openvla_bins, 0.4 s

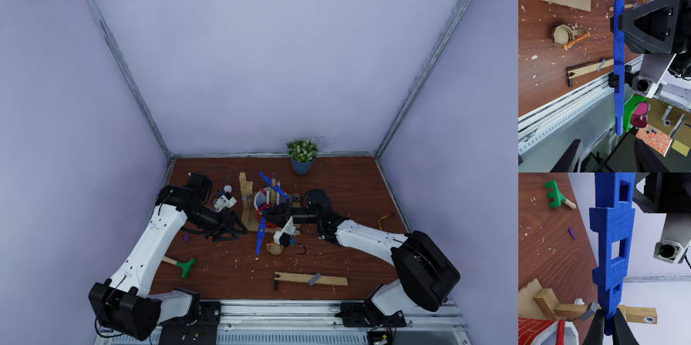R 24 150 756, -97 6 24, -20 -78 -59, 10. L -61 186 664, 77 50 39, 63 -51 -59, 50. Camera 895, -3 -64 -77

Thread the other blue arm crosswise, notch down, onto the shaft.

115 97 111 122 147 134 0 97 118 145 155 79 150 136
